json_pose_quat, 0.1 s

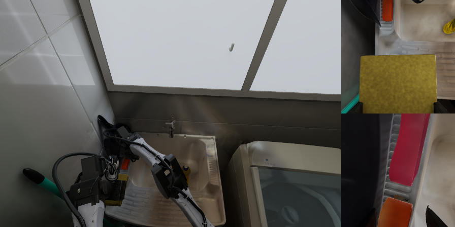R 408 248 276, 24 27 -93, 14 -96 -25, 54. L 172 224 440, 41 0 -91, 0 -100 0, 71. Camera -75 -8 1119, 70 4 -71, 6 -100 1
{"right": {"position": [0.408, 0.248, 0.276], "rotation": [0.133, -0.981, -0.053, -0.130], "gripper": 0.054}, "left": {"position": [0.172, 0.224, 0.440], "rotation": [0.002, -0.978, 0.000, -0.210], "gripper": 0.071}}

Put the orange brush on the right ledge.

{"right": {"position": [0.409, 0.251, 0.276], "rotation": [0.134, -0.981, -0.051, -0.134], "gripper": 0.053}, "left": {"gripper": 0.065}}
